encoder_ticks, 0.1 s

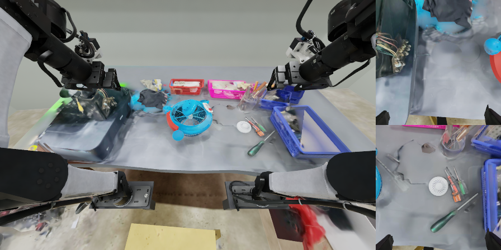R joints -13 78 100 -85 -5 -12, 276 -305 315, 47 0 -88, 1 -100 1, 92. L joints 12 78 98 -84 7 10, 276 297 310, 46 -3 -89, -1 -100 3, 92. Camera -76 17 564, 61 -1 -79, 0 -100 1
1902,2934,3180,1084,1986,1914,92,2181,2934,3165,1087,2133,2165,92

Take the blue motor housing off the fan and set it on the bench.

1932,2941,3181,1083,1997,1940,92,2181,2934,3165,1087,2133,2165,92
